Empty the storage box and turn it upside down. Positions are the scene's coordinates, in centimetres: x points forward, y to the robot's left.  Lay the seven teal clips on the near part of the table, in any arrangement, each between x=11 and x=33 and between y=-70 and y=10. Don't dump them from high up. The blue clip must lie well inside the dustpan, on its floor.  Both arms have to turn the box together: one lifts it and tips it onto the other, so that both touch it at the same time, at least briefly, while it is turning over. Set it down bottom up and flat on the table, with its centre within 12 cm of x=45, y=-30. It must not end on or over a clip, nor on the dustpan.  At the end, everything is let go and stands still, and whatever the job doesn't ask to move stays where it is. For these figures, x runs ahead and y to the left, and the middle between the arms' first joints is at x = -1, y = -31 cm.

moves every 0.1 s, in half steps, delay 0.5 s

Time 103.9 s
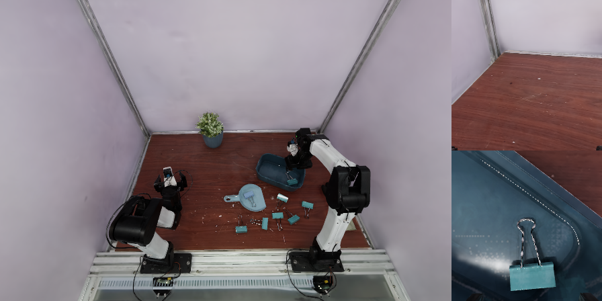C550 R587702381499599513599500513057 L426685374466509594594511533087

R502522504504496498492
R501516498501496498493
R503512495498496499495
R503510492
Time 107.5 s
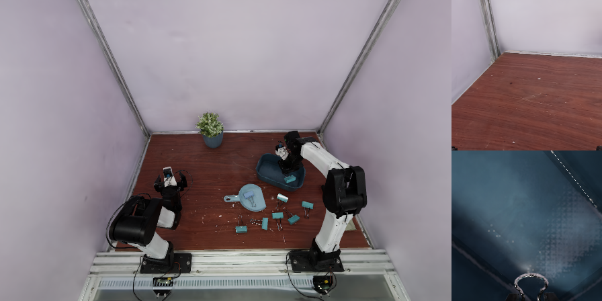C550 R573696375497599512594498534014 L426685374466509594594511533087

R498452511513500506500
R496458509511500505500
R498468506509500504500
R499484504
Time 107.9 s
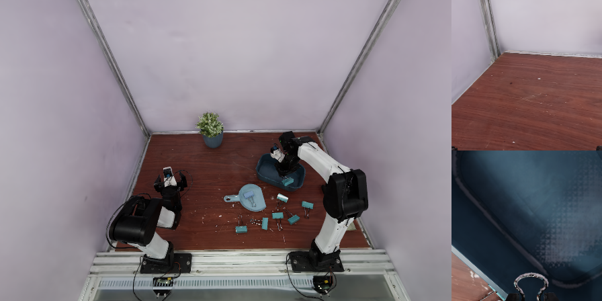C550 R570694372497600509592499539014 L426685374466509594594511533087

hold
R500504500
R498504499
R498504499
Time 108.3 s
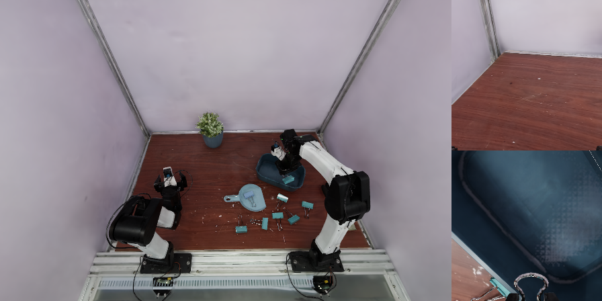C550 R570689373496599514592498539014 L426685374466509594594511533087

R498504499
R498504499
R500504500
R500504500
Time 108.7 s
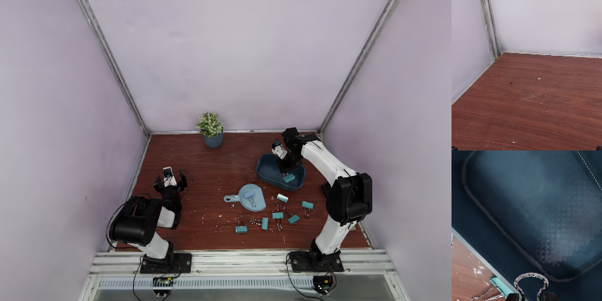C550 R570688373496599515592498539014 L426685374466509594594511533087

R500504500
R500504500
R500504500
R500504500
R500504500
R500504500
R500504500
R500504500
R467504481498486499500
R437504461498472499500
R395504435498454499500
R366496416502440501500
R357488412505436503500
R360486414507438504500
R366496420504442505500
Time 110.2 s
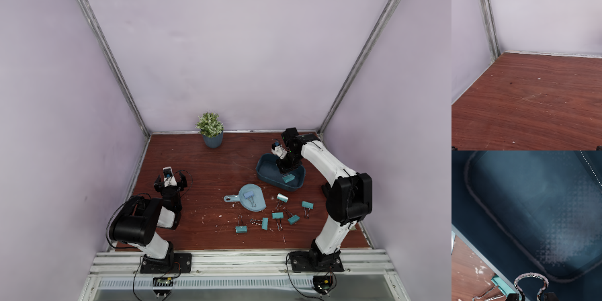C550 R567689371495599513591499542014 L426685374466509594594511533087

R369506420502444504500
R370512421502446504500
R367520421501448503500
R364526423499448502500
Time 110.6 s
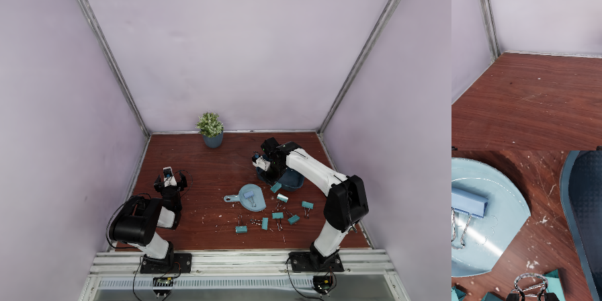C550 R544690358492599509571499570014 L426685374466509594594511533087

R359522427501448503500
R359516427501448506500
R358516425501448506500
R385544438499456504500
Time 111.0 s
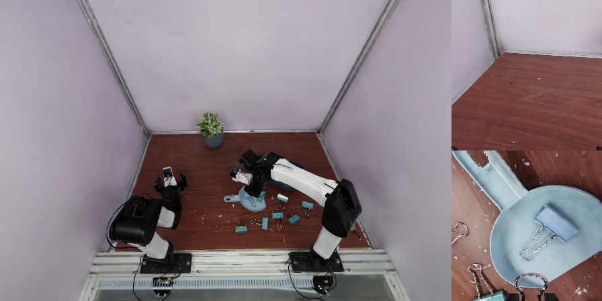C550 R522692344488599506546500589014 L426685374466509594594511533087

R412572451501466503500
R456596476500480500500
R477602492500490500500
R488592499
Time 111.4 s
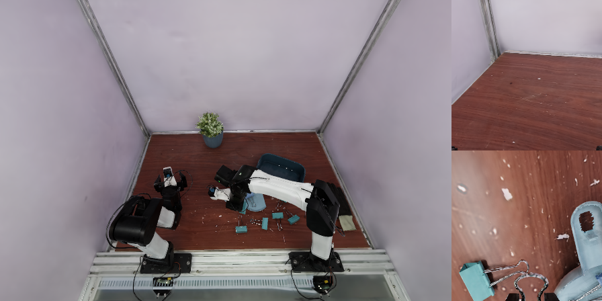C550 R499696331486599502519500598014 L426685374466509594594511533087

R487576501
R486546503
R486526503
R489514502
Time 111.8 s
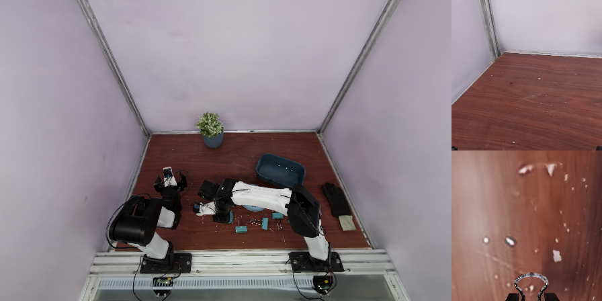C550 R489708325487599499505501600014 L426685374466509594594511533087

R494512501
R499512497
R501514496
R501512496
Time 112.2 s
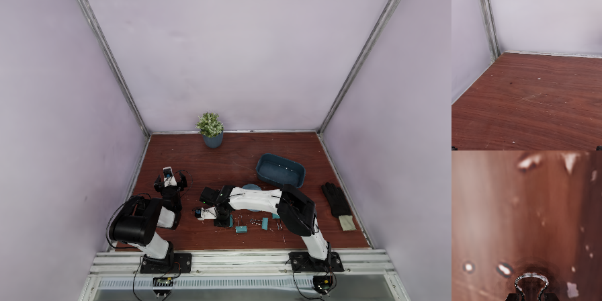C550 R489716325486599500504501600014 L426685374466509594594511533087

R502512497
R504506498
hold
hold
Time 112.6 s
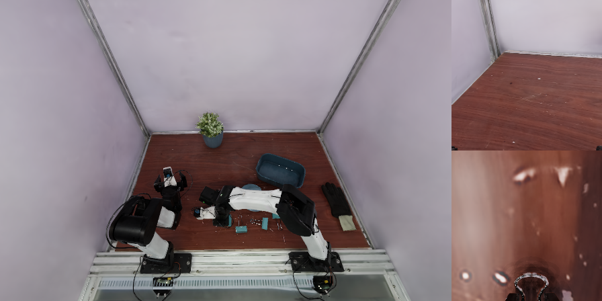C550 R488716325484599501504500600014 L426685374466509594594511533087

hold
hold
R500498500500500500537
R500498500500500500537
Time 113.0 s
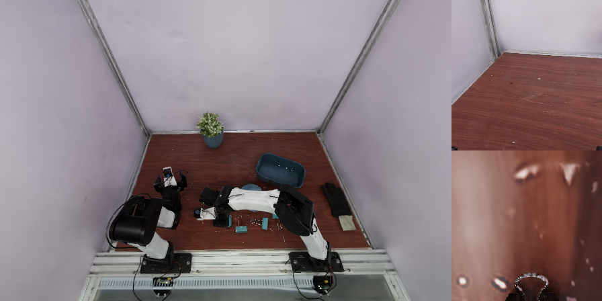C550 R488718325485599500504501600014 L426685374466509594594511533087

R500498500500500500523
hold
hold
hold
hold
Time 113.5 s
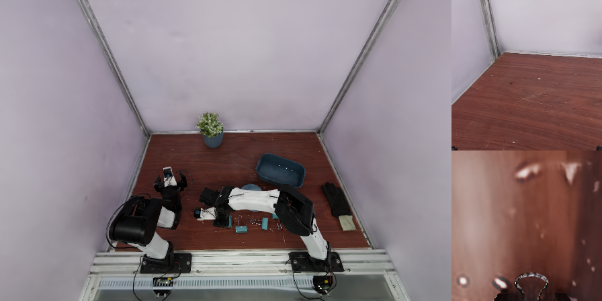C550 R488718325485599500504501600049 L426685374466509594594511533087

hold
R500466500
R500436500
R515400510501510503500
R533376519499520504500
R584388537497544505500
R622408555494566506500
R651438562491582503500
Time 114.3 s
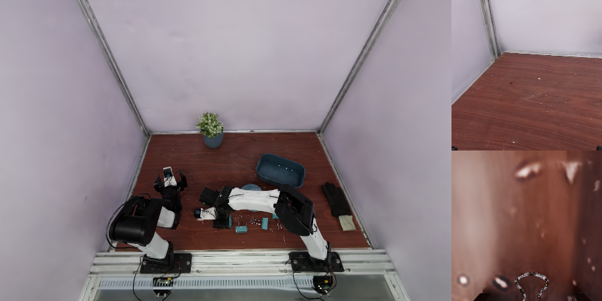C550 R489716325487599499504502600050 L426685374466509594594511533087

R659460560487586501500
R650468557486586503500
R645466556489586505500
R644462555489586505500
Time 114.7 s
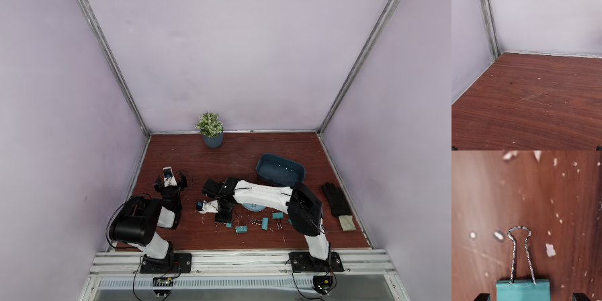C550 R497702330484599501518502598050 L426685374466509594594511533087

R644462555489586505500
R643464552489584505500
R644470550488582504500
R644478548489582502500
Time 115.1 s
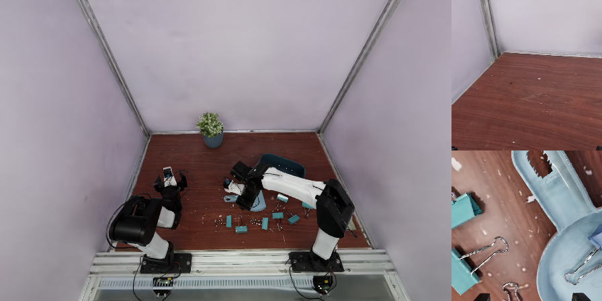C550 R525698341486599501559508580050 L426685374466509594594511533087

R644482548489580502500
R640484553491580503500
R637488558491580503500
R635498561491580503500
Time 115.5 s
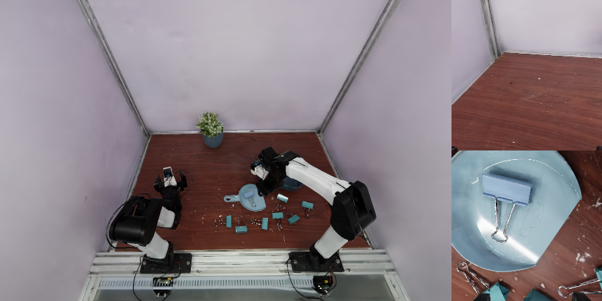C550 R550694352484599503588513545050 L426685374466509594594511533087

R633506560488578504500
R621504552489572502500
R611500550489566502500
R567496530493544500500
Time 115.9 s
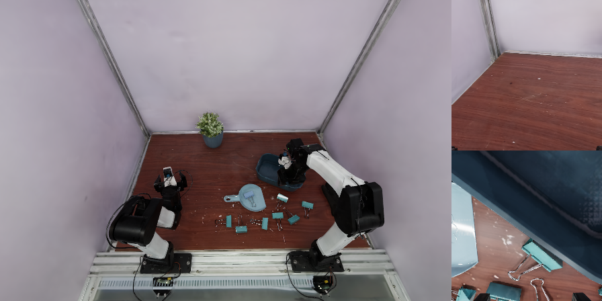C550 R576693359485599505599515503050 L426685374466509594594511533087

R528496512494526501500
R504496498496512499500
R497494498497506501500
R498494499
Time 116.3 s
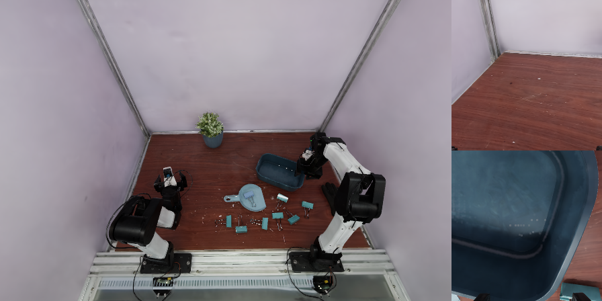C550 R598695368486599505592515464050 L426685374466509594594511533087

R497494501
R499494502
R499496502
hold
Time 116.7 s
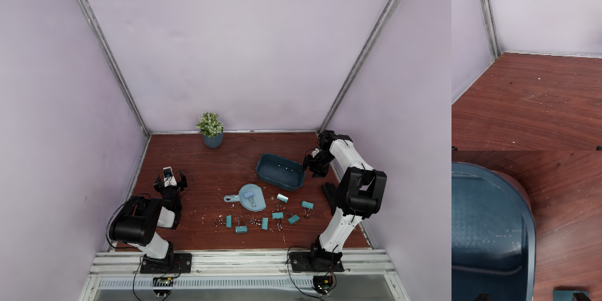C550 R602695369486599505588515455050 L426685374466509594594511533087

hold
hold
hold
R497520498
